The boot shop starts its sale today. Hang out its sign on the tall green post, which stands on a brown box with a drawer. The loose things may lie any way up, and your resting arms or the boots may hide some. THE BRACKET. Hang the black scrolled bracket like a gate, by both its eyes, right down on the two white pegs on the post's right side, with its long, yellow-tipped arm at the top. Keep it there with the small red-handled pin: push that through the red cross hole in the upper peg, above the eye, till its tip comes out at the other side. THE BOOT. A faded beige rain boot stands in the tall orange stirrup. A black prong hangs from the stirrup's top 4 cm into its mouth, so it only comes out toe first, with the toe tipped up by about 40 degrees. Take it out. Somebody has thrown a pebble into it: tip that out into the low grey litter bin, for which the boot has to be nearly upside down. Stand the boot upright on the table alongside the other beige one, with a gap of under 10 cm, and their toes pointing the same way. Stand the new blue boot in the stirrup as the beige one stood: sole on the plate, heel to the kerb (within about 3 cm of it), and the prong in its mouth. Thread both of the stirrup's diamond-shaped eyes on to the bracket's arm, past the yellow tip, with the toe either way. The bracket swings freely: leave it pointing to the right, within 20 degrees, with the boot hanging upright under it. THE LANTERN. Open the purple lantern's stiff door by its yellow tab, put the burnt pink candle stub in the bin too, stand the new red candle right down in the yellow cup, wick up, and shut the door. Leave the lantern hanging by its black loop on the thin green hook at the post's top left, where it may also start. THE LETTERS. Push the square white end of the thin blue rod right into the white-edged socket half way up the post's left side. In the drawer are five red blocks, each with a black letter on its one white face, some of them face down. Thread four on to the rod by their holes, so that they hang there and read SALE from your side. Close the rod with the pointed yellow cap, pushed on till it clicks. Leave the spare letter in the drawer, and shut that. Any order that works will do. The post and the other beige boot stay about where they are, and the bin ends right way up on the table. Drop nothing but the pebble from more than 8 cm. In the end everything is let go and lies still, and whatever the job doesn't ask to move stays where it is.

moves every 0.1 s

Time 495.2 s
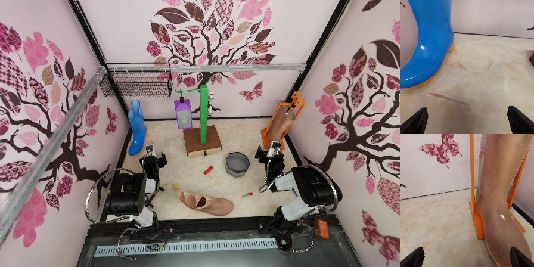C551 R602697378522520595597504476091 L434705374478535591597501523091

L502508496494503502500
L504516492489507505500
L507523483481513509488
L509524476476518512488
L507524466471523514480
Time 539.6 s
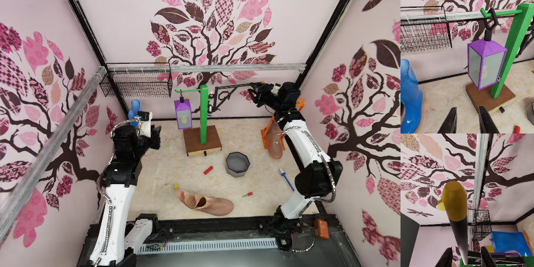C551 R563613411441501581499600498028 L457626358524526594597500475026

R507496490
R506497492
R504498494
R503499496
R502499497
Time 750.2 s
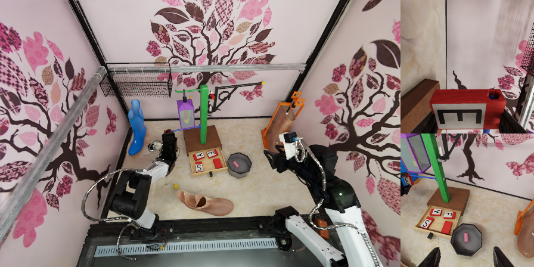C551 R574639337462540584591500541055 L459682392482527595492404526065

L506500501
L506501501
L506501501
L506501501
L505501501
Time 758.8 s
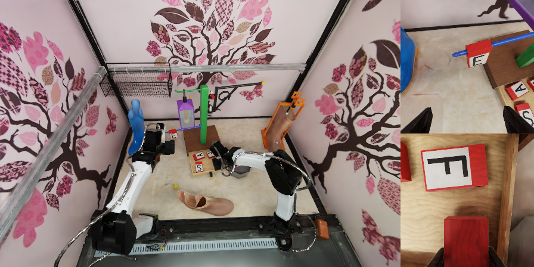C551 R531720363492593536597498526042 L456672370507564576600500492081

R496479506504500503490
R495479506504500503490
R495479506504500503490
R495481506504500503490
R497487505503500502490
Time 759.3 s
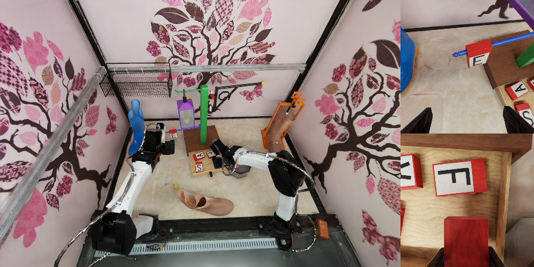C551 R530715364490592539597500526042 L456672370507564576600500492081

R499496502
hold
R501503500
R501502501
R501502501
R500502500
R500502500
R500502500
R501502501
R501502501
R500502500
R500502500
R500502500
R500502500
R500502500
hold
R500502500
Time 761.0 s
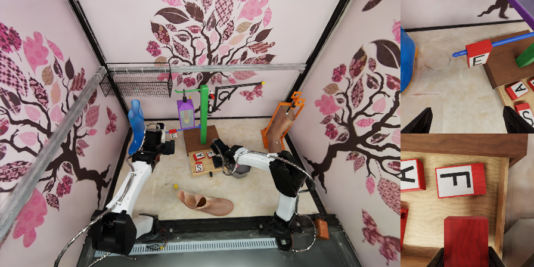C551 R530714365490591539597500526042 L456672370507564576600500492081

hold
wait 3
R497498498497501503490 L506496502503502496500
R494497495495502506490 L512493503505504492500
R487489491490504512490 L522487502510508485500
R483483486486506518490 L530484500514512478500
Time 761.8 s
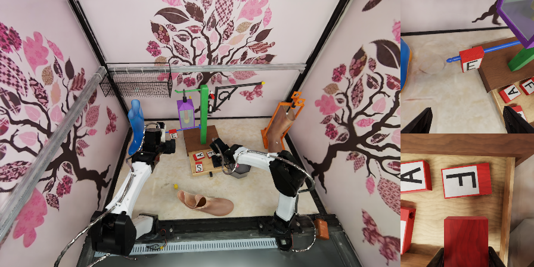C551 R527713364485592536597506525042 L460670371514559579599493488081

R476469483481510526490 L537482494517517471500
R471458480477512532490 L543478490520521466500
R467445477473513537490 L546475485521525464506
R464435474472514540490 L548470480523528462506
R463429473470513541490 L546468474522530463505
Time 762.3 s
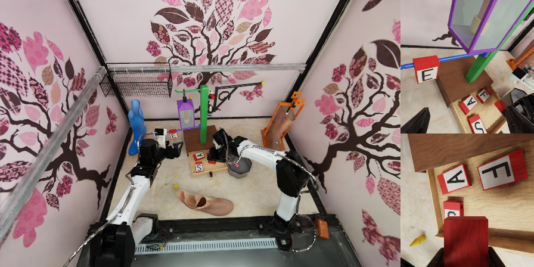C551 R517699361456588518590544503042 L472667366550530581584460463087

R463426472469512541490 L544467468522532464500
R464424474467510540490 L539468463520532468500
R466422475466508539490 L535470460518531471500
R468422478468506536490 L529476461513528476500
R471422480471504534490 L525481462511526480500
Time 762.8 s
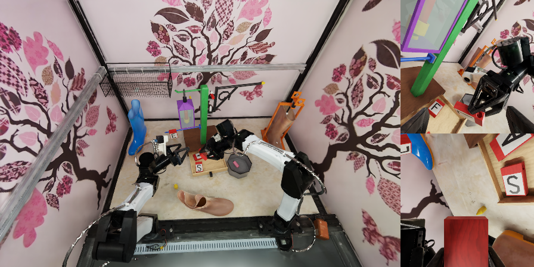C551 R504677356425566498563571468042 L484661357578493562548443434088

R477429483476502529490 L521486467508522485500
R482436486481500525490 L518492471505518489500
R489449490488499519490 L514498478502513493500
R494459492494498514490 L511504483500509496500
R498468493498497510490 L507508489498506498500
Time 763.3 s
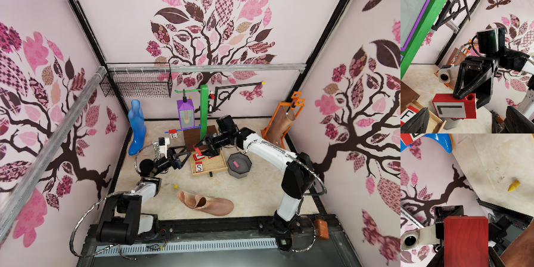C551 R498665354413549490547573451042 L489658351585481548530441425088

R500472494500497508490 L505509492498504499500
R501475494502497507490 L504508493498503500500
R501478495502498506490 L504509494498502500500
R502480494502498506490 L504509494497502500500
R502480495502498506490 L504509494497502500500
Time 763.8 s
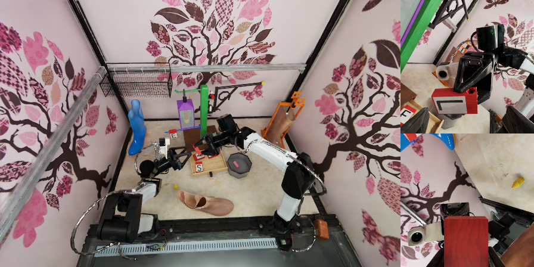C551 R498662353412546489545574450042 L489659350586481547528441424088

R502482495502498505490 L503507496
R501488496501498503490 L501504498
R500495497 L501502499
L500502499
hold
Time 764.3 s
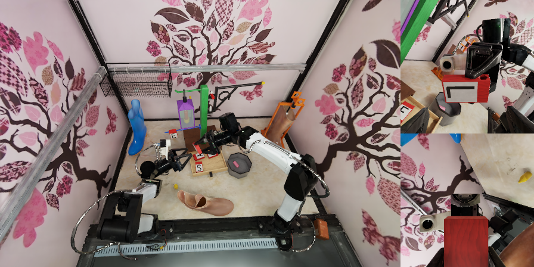C551 R498658352410543488543577452042 L490660349587482546527440425088

hold
R500502501
R500503500
R500504500
R500504500
